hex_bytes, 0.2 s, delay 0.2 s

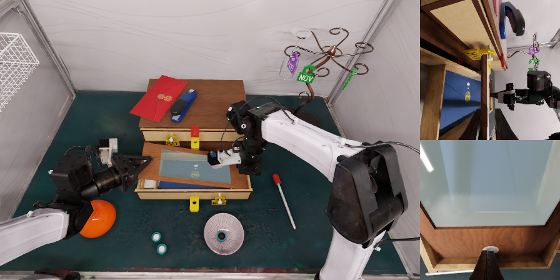R 125 606 347, -1 100 3, -3 -3 100, 0. L -160 544 335, 74 21 64, 28 -96 0, 13. Camera 688, 3 79 61, 100 -3 0

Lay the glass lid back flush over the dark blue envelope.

8008008007EA7FF7F2FFF7EF81F6E87FD7E8802A16
